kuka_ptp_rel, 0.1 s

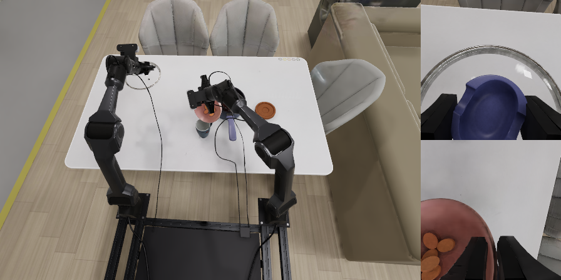R joints 37 110 -100 0 43 -76, 427 23 211, 52 39 -76, 74 24 63, 7. L joints 2 110 -108 0 50 -2, 532 299 252, 67 2 -74, 3 -100 0, 52. Camera -193 -46 955, 48 3 -88, 4 -100 -1

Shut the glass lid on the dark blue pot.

R: PTP_REL {A1 0.34, A2 -0.30, A3 0.82, A4 -0.04, A5 -1.04, A6 -1.54}
R: GRIP(0.4)
L: PTP_REL {A1 0.71, A2 -0.29, A3 -0.21, A4 -0.05, A5 0.67, A6 0.09}
L: GRIP(11.1)
